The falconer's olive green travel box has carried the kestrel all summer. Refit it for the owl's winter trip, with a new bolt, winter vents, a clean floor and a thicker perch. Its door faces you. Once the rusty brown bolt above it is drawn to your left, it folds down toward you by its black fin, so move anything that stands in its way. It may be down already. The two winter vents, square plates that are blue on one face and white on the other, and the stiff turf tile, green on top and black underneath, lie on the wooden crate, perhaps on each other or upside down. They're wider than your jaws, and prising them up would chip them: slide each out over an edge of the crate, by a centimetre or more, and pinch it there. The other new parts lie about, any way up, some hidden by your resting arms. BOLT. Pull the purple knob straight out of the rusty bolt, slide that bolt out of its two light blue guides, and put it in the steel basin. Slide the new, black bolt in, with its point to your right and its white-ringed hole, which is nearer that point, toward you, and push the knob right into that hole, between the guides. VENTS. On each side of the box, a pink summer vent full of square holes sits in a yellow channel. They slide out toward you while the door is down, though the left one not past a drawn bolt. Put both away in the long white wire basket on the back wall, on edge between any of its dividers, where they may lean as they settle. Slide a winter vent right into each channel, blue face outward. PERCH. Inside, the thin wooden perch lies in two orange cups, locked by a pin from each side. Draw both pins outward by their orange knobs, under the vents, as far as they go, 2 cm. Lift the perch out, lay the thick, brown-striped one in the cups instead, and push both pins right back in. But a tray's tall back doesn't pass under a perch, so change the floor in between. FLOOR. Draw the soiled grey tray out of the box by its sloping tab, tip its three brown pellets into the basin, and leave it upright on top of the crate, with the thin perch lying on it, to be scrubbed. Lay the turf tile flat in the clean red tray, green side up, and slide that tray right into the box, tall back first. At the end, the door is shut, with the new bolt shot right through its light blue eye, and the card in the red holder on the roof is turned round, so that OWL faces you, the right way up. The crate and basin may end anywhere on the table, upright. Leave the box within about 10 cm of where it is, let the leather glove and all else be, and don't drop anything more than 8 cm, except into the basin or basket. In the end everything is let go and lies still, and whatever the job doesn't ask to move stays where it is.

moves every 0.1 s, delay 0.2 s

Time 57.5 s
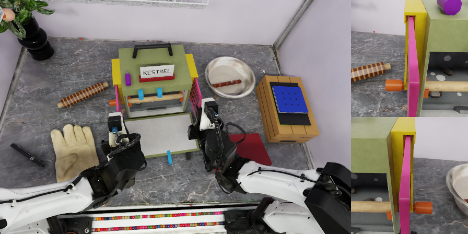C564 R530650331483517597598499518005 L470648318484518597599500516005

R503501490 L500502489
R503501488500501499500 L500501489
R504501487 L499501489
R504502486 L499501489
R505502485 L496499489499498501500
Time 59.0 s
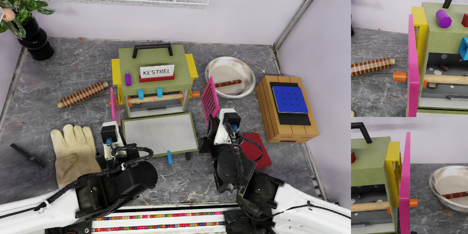C564 R537634315490516598599505509005 L470640307483522596598497518005

R531451492489524487500 L483443530498494509500
R524454502488524486500 L489444539498496509500
R518455509488524486500 L494445545499499509500
R509462522489522486500 L500448551500501509500
R504467531491521487500 L506454555500503510500
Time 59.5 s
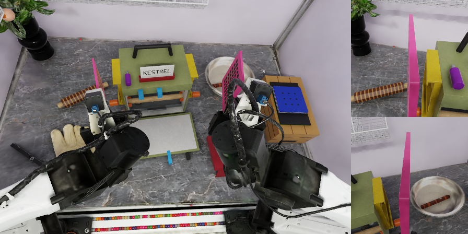C564 R540603314513525596598508485005 L463617316473522594596501528005

R502478534493516488500 L509463552500504509500
R497487533495512488500 L510468547501505508500
R496492531496508489500 L509471543501505506500
R497494524497506491500 L507477533502504504500
R495495527498504492500 L506478534502504504500
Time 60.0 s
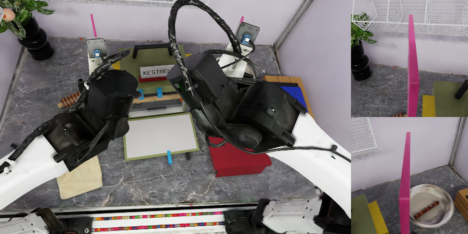C564 R534590328531531590594503466005 L464602335472520594596509527005

R493497531498503492500 L506479536503504504500
R488496539499503493500 L506476543503504504500
R488499533499502494500 L506480535503503503500
R486501534499500494500 L507480535503504502500
R486502536500499495500 L507480537504504502500
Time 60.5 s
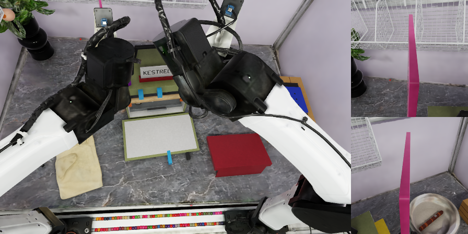C564 R530586339536528589592502462005 L465596348474518595596513523005

R485500544501498497500 L506478544505504503500
R488502537500499497500 L504483536504503503500
R487504537501497497500 L506484537504505503500
R487504538501496497500 L508483541505506503500
R486504544502496497500 L508481548506506502500
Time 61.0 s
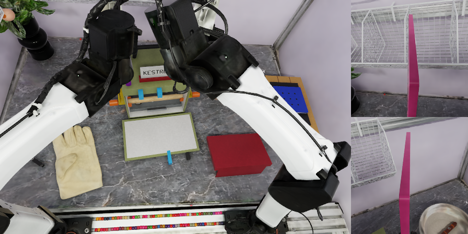C564 R524586352535526590593503463005 L468592360478516596597515520005

R488506546503495497500 L508484551507507503500
R489507545503494497500 L510487551507508503500
R490507542503494498500 L511487550508508503500
R491507541504493498500 L511488551509509503500
R491509541503493498500 L511490551510510503500
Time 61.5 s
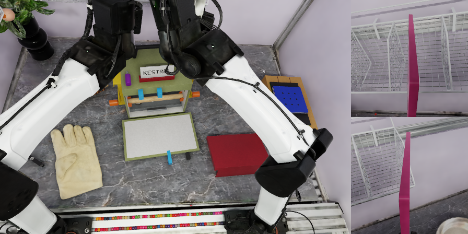C564 R519586365530521593595506468005 L470589377484512598597518514005

R493507538504493498500 L510491549510510504500
R496508540504492499500 L508498547510510503500
R497508542506490500500 L507504544510509502500
R500508542506489501500 L503510535508506501500
R501510542506489500500 L499514527506503501500
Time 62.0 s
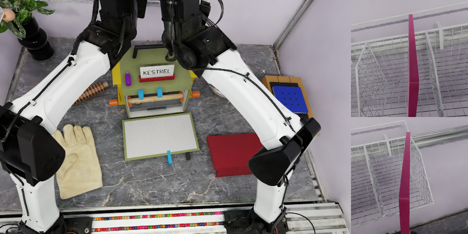C564 R517587378523516596597509476005 L474590395494506600598520505005

R501512539506489500500 L497513520505501500500
R501513535505488500500 L496517519503500501500
R502514533505488500500 L495516517
R504512532505488500500 L495512514
R504513529505489499500 L495509511
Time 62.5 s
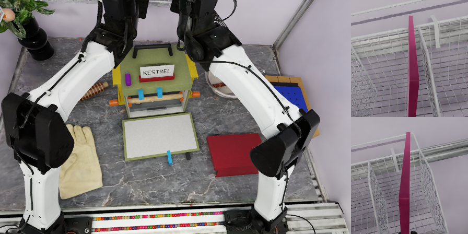C564 R520587389513508599598515486005 L475595401497502600598520502005

R505516527503490499500 L495507509
R504518524503491498500 L495507509
R504518523502491499500 L495507509
R504521522502493498500 L496506508
R505522522501494498500 L497503506
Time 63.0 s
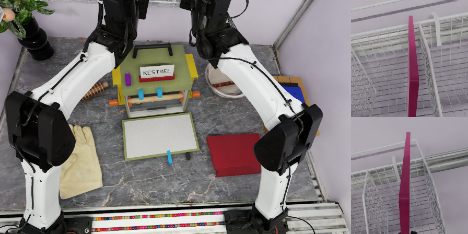C564 R524588397502502600598519498005 L475597403497502600598520502005

R503526521500496498500 L499500502
R502528519499497497500 L500497500
R501528516498499497500 L501496499
R501526515498499497500 L501496499
R501524514498499497500 L501496499
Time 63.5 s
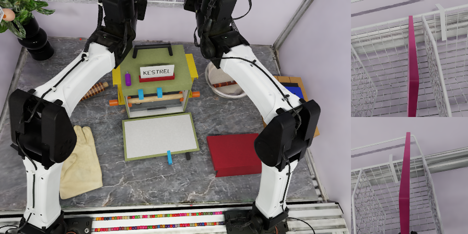C564 R526592402497499600598520503005 L474599405497501600598522503005

R502523514498499497500 L501497499
R503525514498500497500
R503526514498500497500
R503526513498500497500
R503523512498500497500
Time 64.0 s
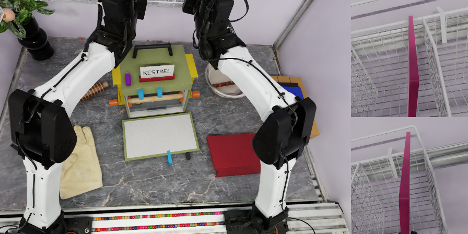C564 R525595403497499600598520504005 L474599405497501600598521503005

R503519511498500497500
R503518510498500497500
R503517510498500497500
R503518510497500497500
R503516509497500497500
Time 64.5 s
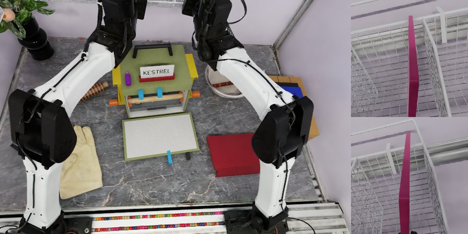C564 R525596404497499600598520504005 L474599405497501600598521503005

R502511506
R500507502
R498506501
R498506501
R499505501
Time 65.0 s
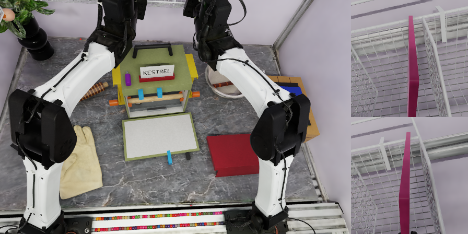C564 R526599406497499600598518503005 L474599405497501600598521503005

R500505500
R500504500
R500504500
R500504500
R500504500
